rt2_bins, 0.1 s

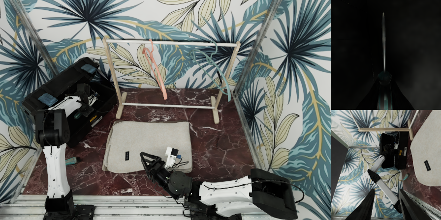R 160 -11 212, 69 73 2, 2 1 -100, 48. L 549 396 27, 39 38 -84, -41 -74 -53, 21. Camera -144 -86 884, 63 -1 -77, 0 -100 1

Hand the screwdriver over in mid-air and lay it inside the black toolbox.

0 128 128 128 128 128 128 117 128 128 128 128 128 128 255
